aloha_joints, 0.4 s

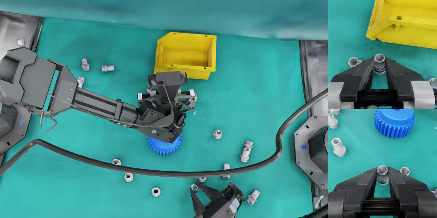R joints 46 27 25 -66 69 132, -137 -103 47, 65 57 -50, 70 -70 12, 14. L joints -3 44 -10 54 81 -124, 141 7 42, 81 16 -57, 19 -98 -2, 13. Camera -214 -18 801, 36 2 -93, 10 -100 1
[-0.052, 0.765, -0.175, 0.938, 1.416, -2.169, 0.19, 0.804, 0.477, 0.436, -1.153, 1.197, 2.310, 0.19]

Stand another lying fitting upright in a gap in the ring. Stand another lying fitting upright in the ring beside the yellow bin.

[-0.040, 0.788, -0.185, 0.969, 1.398, -2.200, 0.00, 0.775, 0.547, 0.394, -1.195, 1.197, 2.477, 0.00]
